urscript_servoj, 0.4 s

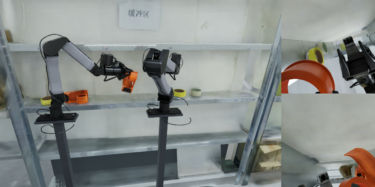R joints -37 45 20 15 -82 83, 246 -281 241, 71 71 -1, -6 4 -100, 51. L joints -66 91 47 37 -3 -66, 209 -124 221, 46 -88 -14, -32 -30 90, 13. Camera -841 -55 435, 94 -12 -33, -13 -99 0
servoj([-0.6535, 0.7936, 0.3574, 0.2596, -1.4265, 1.4488]) # right
rq_move(114) # right
servoj([-1.1469, 1.5908, 0.8116, 0.6497, -0.0566, -1.1590]) # left
rq_move(219) # left

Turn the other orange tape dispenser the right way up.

servoj([-0.8372, 0.8127, 0.4350, -0.2924, -1.4574, 0.7526]) # right
rq_move(112) # right
servoj([-1.2269, 1.6106, 1.0032, 0.1677, -0.2092, -1.0169]) # left
rq_move(254) # left
